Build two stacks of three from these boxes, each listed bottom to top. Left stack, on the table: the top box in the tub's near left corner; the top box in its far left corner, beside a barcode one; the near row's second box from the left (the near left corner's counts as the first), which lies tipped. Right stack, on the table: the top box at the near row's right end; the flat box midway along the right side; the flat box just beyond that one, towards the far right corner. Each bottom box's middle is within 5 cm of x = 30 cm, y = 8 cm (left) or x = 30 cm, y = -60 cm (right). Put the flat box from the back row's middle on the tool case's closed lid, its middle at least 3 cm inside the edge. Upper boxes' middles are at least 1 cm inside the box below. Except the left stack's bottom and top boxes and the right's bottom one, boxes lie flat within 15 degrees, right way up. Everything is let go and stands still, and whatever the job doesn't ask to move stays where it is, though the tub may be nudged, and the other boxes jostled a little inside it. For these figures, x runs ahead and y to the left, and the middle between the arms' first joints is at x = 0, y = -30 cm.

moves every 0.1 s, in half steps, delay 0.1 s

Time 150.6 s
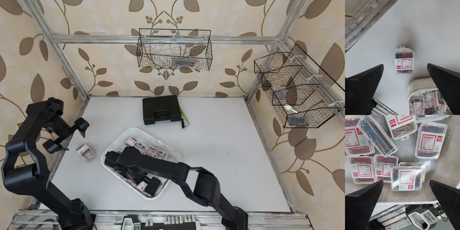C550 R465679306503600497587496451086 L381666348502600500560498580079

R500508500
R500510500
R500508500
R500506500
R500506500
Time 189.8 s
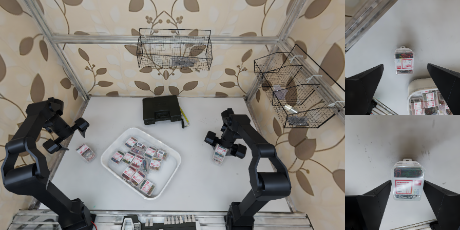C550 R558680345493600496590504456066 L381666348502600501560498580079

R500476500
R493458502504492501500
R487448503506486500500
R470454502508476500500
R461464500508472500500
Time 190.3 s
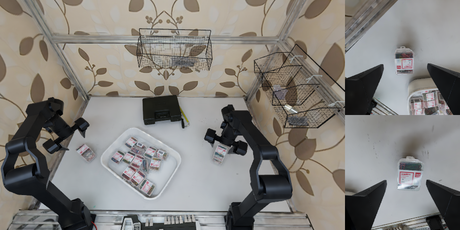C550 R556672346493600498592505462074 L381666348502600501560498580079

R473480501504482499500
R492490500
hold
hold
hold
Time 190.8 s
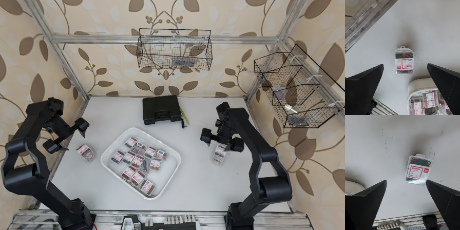C550 R552669345493600499596506472074 L381666348502600501560498580079

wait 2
R490500506502494501500
R464502517506476500500
R423502533513454499500
R385504541517432498500
R351506536519416499500
R325508525521406499500
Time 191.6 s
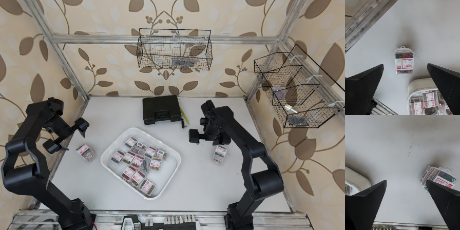C550 R534670352493600506599507508074 L381666348502600501560498580079

R310508507525402500500
R303508484525404500500
R313508464523412500500
R337508452520424501500
R378508454516442502500
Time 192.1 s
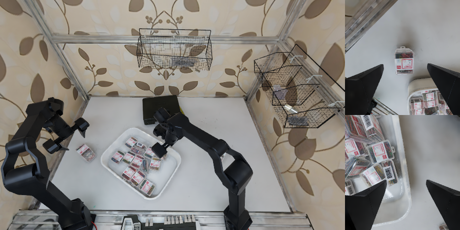C550 R488673349483597515562499579074 L381666348502600501560498580079

R427504470510464501500
R470502488504486501500
R494500498
hold
hold
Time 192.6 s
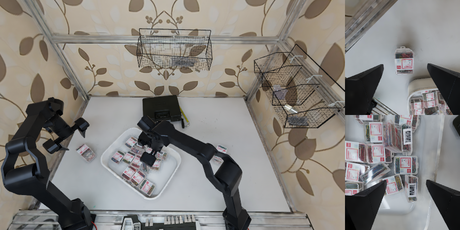C550 R475674344479596516543494590074 L381666348502600501560498580079

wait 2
R496502499
R496508501
R495506503
R496508501
R498508501
R496508501
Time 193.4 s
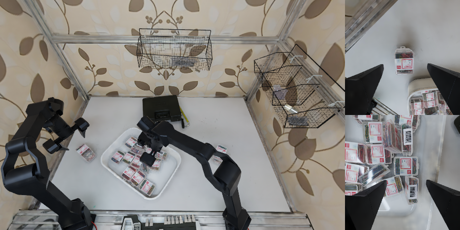C550 R475675344479596516543494590074 L381666348502600501560498580079

R498510501500502500500
R498510501
R496510501
R498510501
R497510503
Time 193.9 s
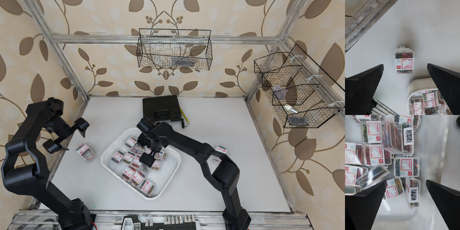C550 R474678344478596516544495590074 L381666348502600501560498580079

R498508501
R498508501
R497508503
R498510501
R498508501
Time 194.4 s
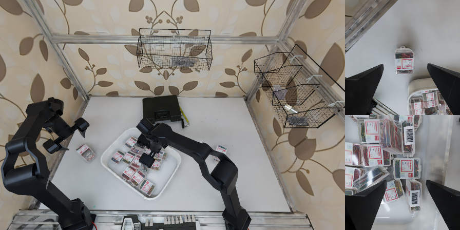C550 R473680345478596516544495590074 L381666348502600501560498580079

R497506503
R497508503
R497508503
R498510501
R498510501
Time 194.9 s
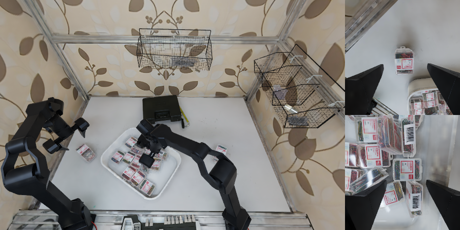C550 R473682345478596516544495590074 L381666348502600501560498580079

R498510501
R498510501
R498508501
R498508501
R497508503
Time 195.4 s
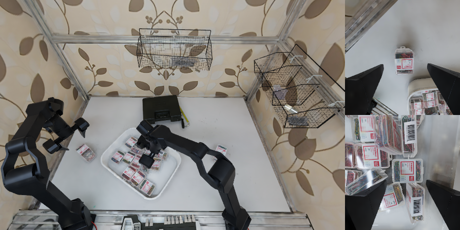C550 R472684346478596516544495590074 L381666348502600501560498580079

R498508501
R498508501
R498508501
R498510501
R498510501
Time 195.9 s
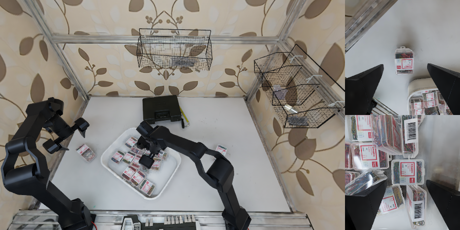C550 R472686346478596516544495590074 L381666348502600501560498580079

R498510501
R498508501
R498508501
R498510501
R498510501
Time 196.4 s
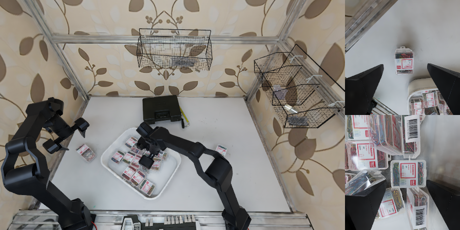C550 R471688346478596516544495590074 L381666348502600501560498580079

R497508503
R498508501
R498508501
R500506500
hold
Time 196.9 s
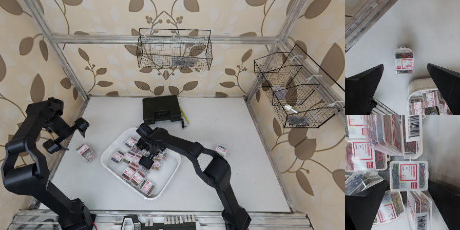C550 R471690347478596516544495590074 L381666348502600501560498580079

hold
hold
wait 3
R500500500501502498481
R498498499500502500481
R498500499500500500492
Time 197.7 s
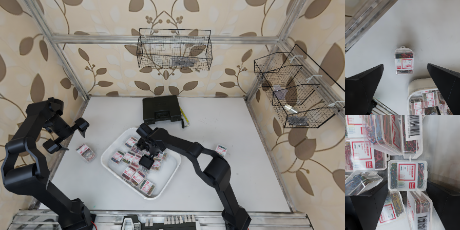C550 R471691347479596517544494589062 L381666348502600501560498580079

R500500500500500500494
R499486502500500500494
R499476502500500500494
R500450500500500500504
R500432500
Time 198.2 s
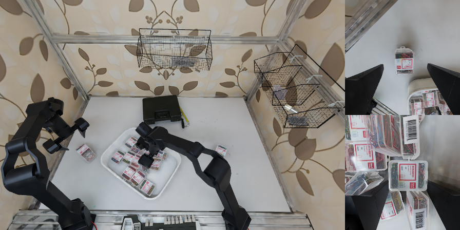C550 R471687347480596516545494589061 L381666348502600501560498580079

R500424506507508506500
R502428515510516509500
R507448527511520511500
R512458539511520511500
R510482525507512506500
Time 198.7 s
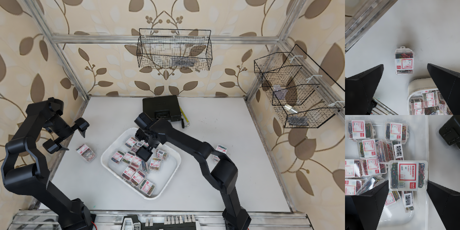C550 R472672351476594525553492584061 L381666348502600501560498580079

R503492511
hold
hold
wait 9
R500500529503506503500
R506492609510524515500
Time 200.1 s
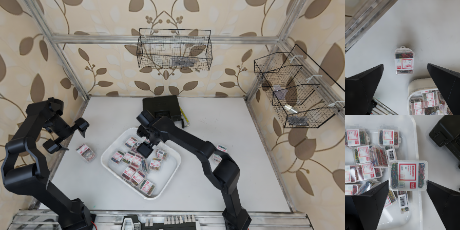C550 R472670354475593528557491581061 L381666348502600501560498580079

R528488702520546526500
R569484765528560534500
R605484769532562534500
R621486727531554529500
R592492643522536518500
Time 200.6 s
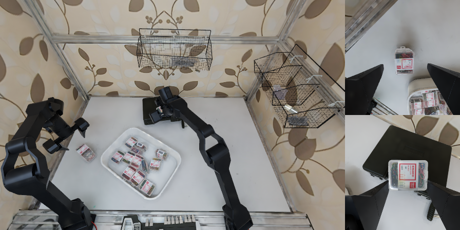C550 R488669407473578557587494549061 L381666348502600501560498580079

R539498556508514508500
R504500509
R494498498
hold
hold
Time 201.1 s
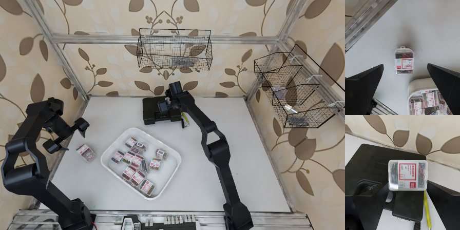C550 R496668419476572565592496538061 L381666348502600501560498580079

hold
R499506502
R499508504
R498504506
R498502506
R498504506
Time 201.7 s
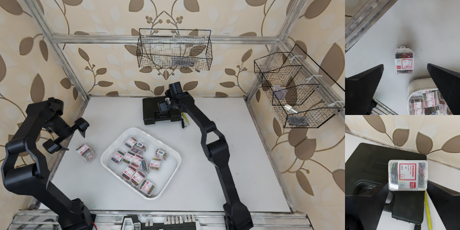C550 R496670420476572565592496538061 L381666348502600501560498580079

R498504506
R497504505
R498504506
R498504506
R499506504
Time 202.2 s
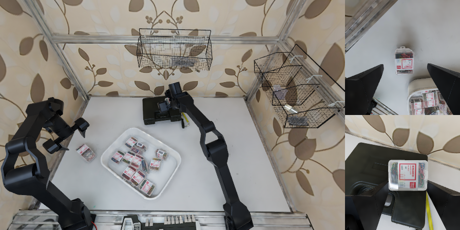C550 R495671421476572565592496538061 L381666348502600501560498580079

R501508504
R499504504
R499506502
R499506502
R500510500
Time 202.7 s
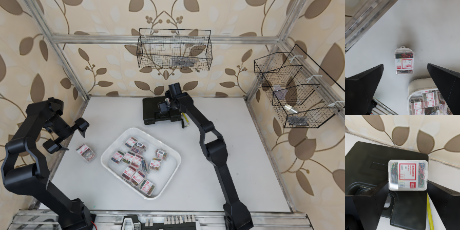C550 R495673422476572565592496538061 L381666348502600501560498580079

R500508500
R500508500
R499506502
hold
R500506500
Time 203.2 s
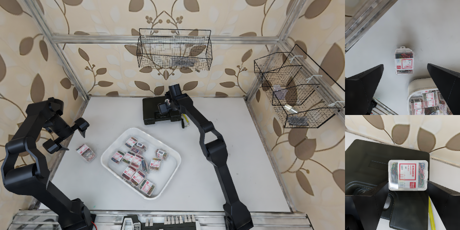C550 R495675422476572565592496538061 L381666348502600501560498580079

R500512500
R500508500
R500510500
R501514498
R500500500
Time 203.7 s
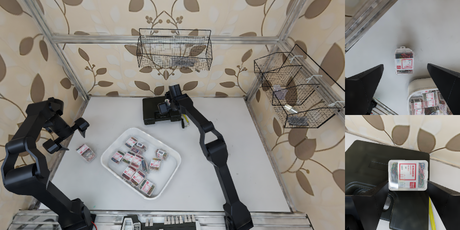C550 R495675422476571566592496538061 L381666348502600501560498580079

R500500500
R502504501
R500506500
R500504500
hold
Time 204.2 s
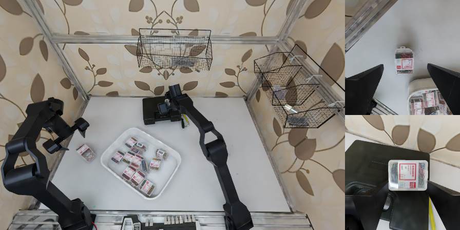C550 R495675422476572565592496538061 L381666348502600501560498580079

R501506498500500500519
R500504500500500500519
R500504500500500500512
R500496500
R503486497
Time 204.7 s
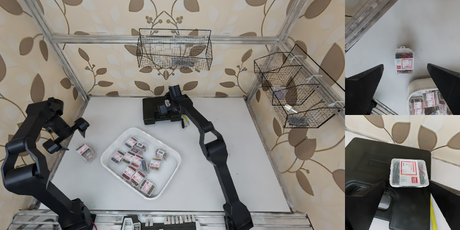C550 R495676422476572565592496538078 L381666348502600501560498580079

R500474492
R508452486
R510436480
R507440481
R506452485
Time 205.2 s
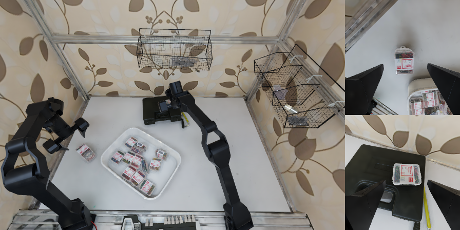C550 R496666419476572565592496538078 L381666348502600501560498580079

R504478493
R501494496
hold
hold
hold
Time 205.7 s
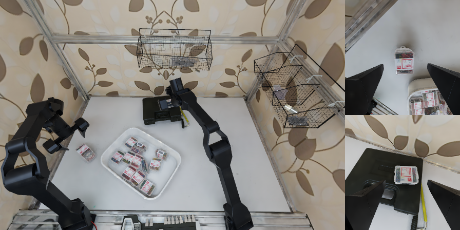C550 R496662418476572565592496539078 L381666348502600501560498580079

hold
hold
hold
hold
hold
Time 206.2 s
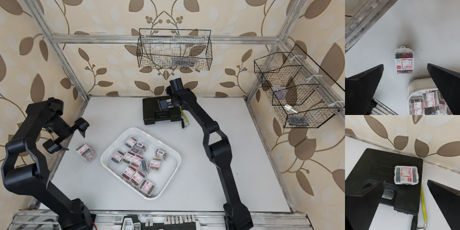C550 R496662418476572565592496539078 L381666348502600501560498580079

hold
hold
hold
hold
hold
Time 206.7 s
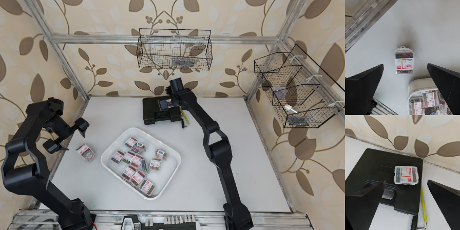C550 R496662417476572565592496539078 L381666348502600501560498580079

hold
hold
hold
hold
hold
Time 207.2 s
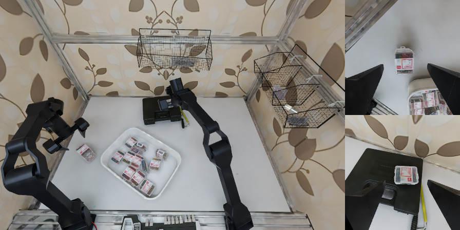C550 R496662417476572565592496539078 L381666348502600501560498580079

done
